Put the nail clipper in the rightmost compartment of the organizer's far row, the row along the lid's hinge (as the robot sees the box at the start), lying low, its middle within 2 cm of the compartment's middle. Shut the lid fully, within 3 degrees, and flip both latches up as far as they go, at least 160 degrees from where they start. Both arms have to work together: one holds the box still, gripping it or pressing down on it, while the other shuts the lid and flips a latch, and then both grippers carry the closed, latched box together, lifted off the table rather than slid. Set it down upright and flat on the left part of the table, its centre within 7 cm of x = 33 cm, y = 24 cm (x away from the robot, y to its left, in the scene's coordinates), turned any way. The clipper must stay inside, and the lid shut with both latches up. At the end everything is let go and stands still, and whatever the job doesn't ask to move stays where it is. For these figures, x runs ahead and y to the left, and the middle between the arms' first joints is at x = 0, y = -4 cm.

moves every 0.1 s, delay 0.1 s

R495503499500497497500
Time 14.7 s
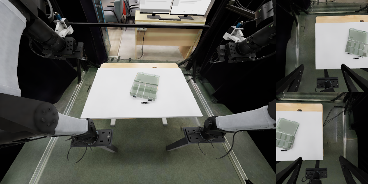C553 R606569352499589545600500502095 L431564346499587549600500501095

R491506498500495495500
R474515494500488492492
R462520490500483489492
R445526487499476487486
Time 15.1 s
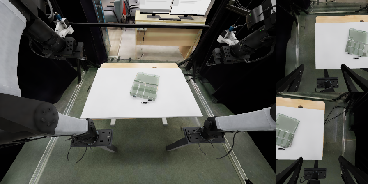C553 R603572352500590543600496508092 L431564346499587549600500501095

R437530487499474486490
R431537488498471486486
R429542489496471486491
R428541488496469486486
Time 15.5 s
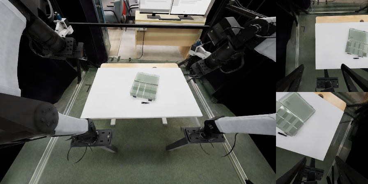C553 R576584344497593538587484547073 L431564346499587549600500501095

R426541488496467486490
R424539487497466486486
R423535487498464487491
R423536486498463487486
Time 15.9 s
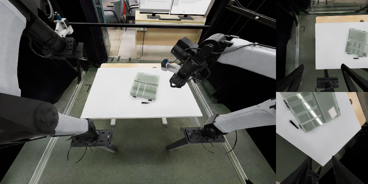C553 R551599338497595530559478578055 L431564346499587549600500501095

R422534486498463488490
R426533487497463489486
R432534486496463488491
R453538490498476492495
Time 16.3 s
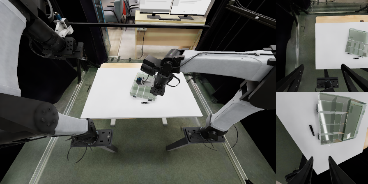C553 R529611333500597524526477594040 L431564346499587549600500501095

R470542492499489496500
R488540496500497498500
R497540498
R503529498499500497500
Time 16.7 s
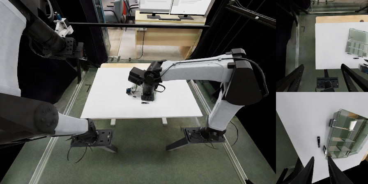C553 R516623330501597523506477597036 L431564346499587549600500501095

R506517496498500496500
R504504497498501498500
R504499497
R504499497
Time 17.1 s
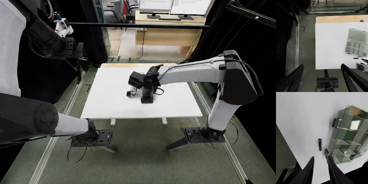C553 R517629330502598522506478597036 L431564346499587549600500501095

R504499497
R503500498
R502499498
R502499498
R502499497
R502499498
R502499498
R502499498
R502499498
R502499497
R502500498
R502500498
R502501498
R502501498
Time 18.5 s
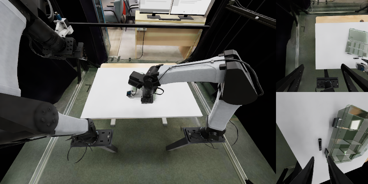C553 R517629330502598522506478597036 L431564346499587549600500501095

R501501499
R501501499
R501501498
R501501498
R501501499
R502501499
R502501499
R501501498
R501501498
R501501498
R500510501503498500500
R498519504508496500500
R500532504509495500500
R500540505509494499500
R501536505506495499500
R502530506503497499500
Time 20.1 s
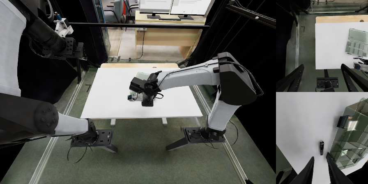C553 R518636330502596526504474596036 L431564346499587549600500501095

R502522506
R502519507501499499500
R504515504
R507513502
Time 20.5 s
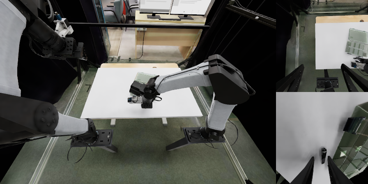C553 R517643331501596528502472596036 L431564346499587549600500501095

R507513503500500497465
R507513503500500497465
R508511501500500497486
R508510500499500497491
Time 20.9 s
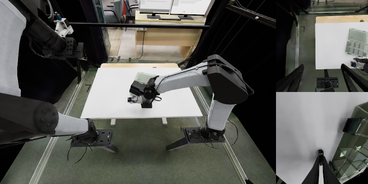C553 R517643331501596528502472596010 L431564346499587549600500501095

R508510500499500497491
R508510500499500496491
R508494495499501497491
R508477490500502497491
R509457484499502496491
R509438481500502497491
R508432491502511503491
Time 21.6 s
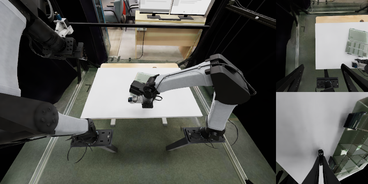C553 R518639329504596527503473596010 L431564346499587549600500501095

R512437501503520506491
R518458515504534509491
R519474524504545512491
R521483531505550514491
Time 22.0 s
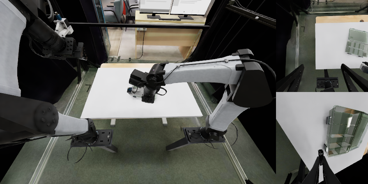C553 R517622329500596528518472594010 L431564346499587549600500501095

R519484534506551515491
R517483535507551516491
R517482536507550516491
R518485535507550515491
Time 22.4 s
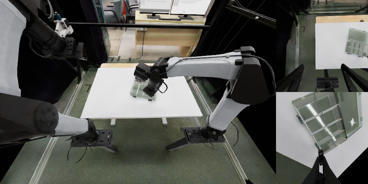C553 R524620340504595529568476569010 L431564346499587549600500501095

R518488535506550513491
R518489534506550513491
R518490534506550513491
R519495533506550512491
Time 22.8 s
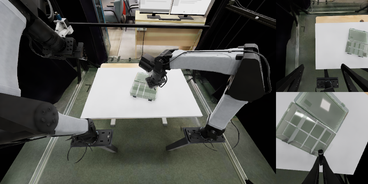C553 R529616351505595531595486527010 L431564346499587549600500501095

R519496532505550512491
R514505530505540510491
R510512528505530508491
R506525519504516504491
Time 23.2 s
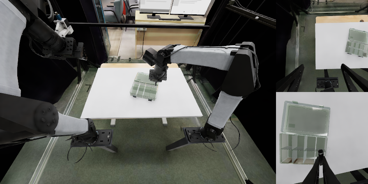C553 R534616361508595531598498482010 L431564346499587549600500501095

R502534512504505501491
R504529504502501498491
R506519500501500496491
R502504501501499498491
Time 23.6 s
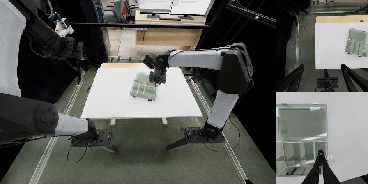C553 R535624363509595531597500474010 L431564346499587549600500501095

R500498500502498499491
R501498500
R501498501
R501498501
R501498501
R501498501
R501498501
R501498501
R502498501
R502499500
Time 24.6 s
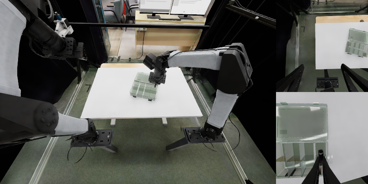C553 R535624364509595531597500474010 L431564346499587549600500501095

R502499500
R502499499
R501498499
R501499499
R502499499
R502499499
R502499499
R502499499
R502499499
R502498499
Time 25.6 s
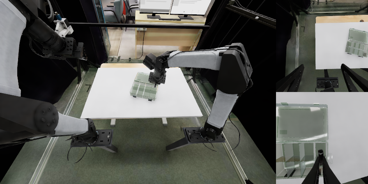C553 R535624364509594532597499475010 L431564346499587549600500501095

R501497500
R500497500
R500497500
R500497500
R500497500
R500497501
R497507501
R494517502
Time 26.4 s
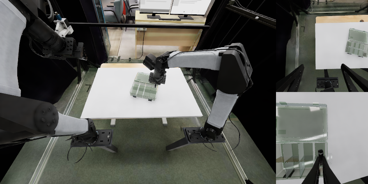C553 R536625364510594532597498475010 L431564346499587549600500501095

R492525499498499502491
R491531496495499503491
R494534495492500503491
R496536492489500502491
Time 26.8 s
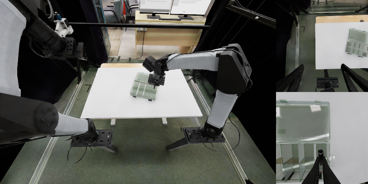C553 R534629364508594532597500476010 L431564346499587549600500501095

R497530492485499503491
R498525492482498503491
R499522493480498504491
R498518495480499505491
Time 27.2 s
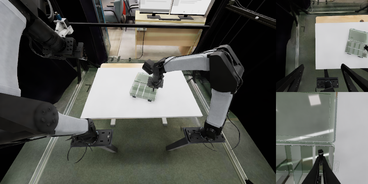C553 R533636362505597523597500477010 L431564346499587549600500501095

R497517495480499505491
R498517494480499504491
R499515496485500502491
R501511498491501500491
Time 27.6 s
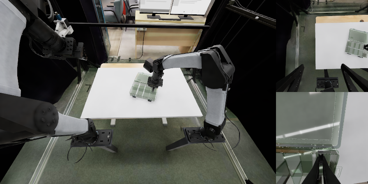C553 R533639363501600509597501477010 L431564346499587549600500501095

R501508497494501500514
R500506498495501500508
R500506499496501500506
R499506499496501501500
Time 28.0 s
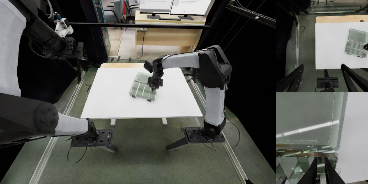C553 R533640362502600506597500477020 L431564346499587549600500501095

R500507499496501501500
R500507499496501501500
R499507499496501500500
R501493497496501500500
R502479496496501500500
R502466495495501500500
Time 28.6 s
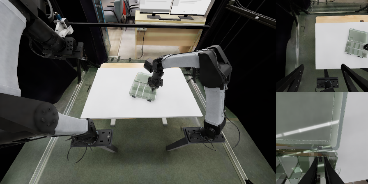C553 R533639362502600506597499477018 L431564346499587549600500501095

R503456495496501501500
R513463493493499503513
R524475490490498504513
R522499496492500503509
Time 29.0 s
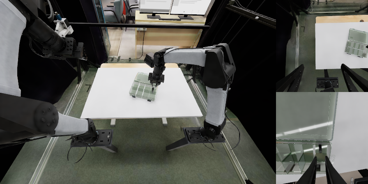C553 R534629362501600505598500478026 L431564346499587549600500501095

R513518501495501503500
R504532498496501502500
R498536498496500502500
R498528498496501502491
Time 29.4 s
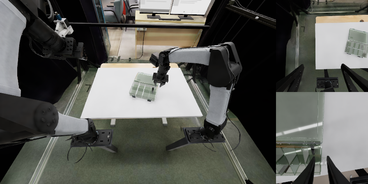C553 R540631363501600502597500476031 L431564346499587549600500501095

R499521496495501501491
R500515495495501500472
R500512495495501500477
R500512495494501500492
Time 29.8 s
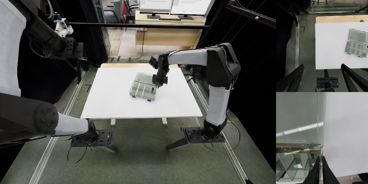C553 R540635363500600502597501476005 L431564346499587549600500501095

R500512494494500500500
R500512495494500500500
R500512495494501500500
R501511497495498500499
R501509499495495500499
R503508504495489501499
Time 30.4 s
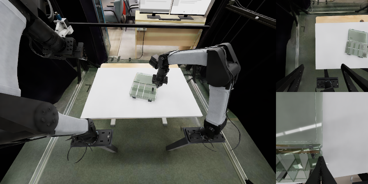C553 R540635363500600503597501477002 L431564346499587549600500501095

R504507508495484501499
R506507511495481500499
R507507512494479500499
R506507510494480500499
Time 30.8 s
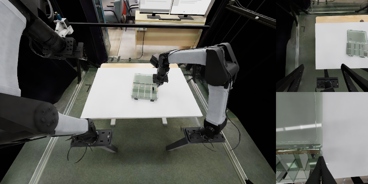C553 R541635366500600502600500491002 L431564346499587549600500501095

R506507509495482500499
R504507505495488500499
R503507503495492500499
R502507501495497500499
